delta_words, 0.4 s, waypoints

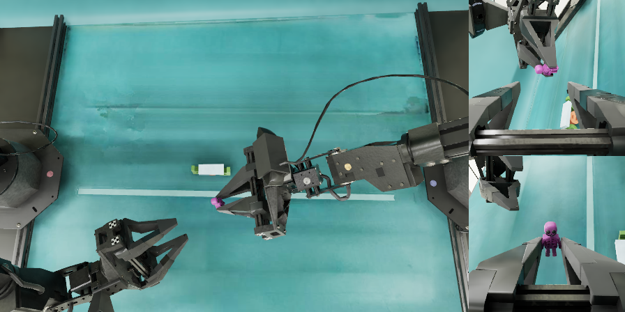R -24 576 77, -89 41 -20, -10 24 96, 12. L -102 564 20, 91 0 42, 20 88 -44, 45. Camera 692, -1 96 27, 100 1 0

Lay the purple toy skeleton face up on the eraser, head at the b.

R left 2 down 9 away 36 tipaway 13 cw 5 tipright 23 close 4 L left 1 up 1 away 1 tipaway 0 open 1
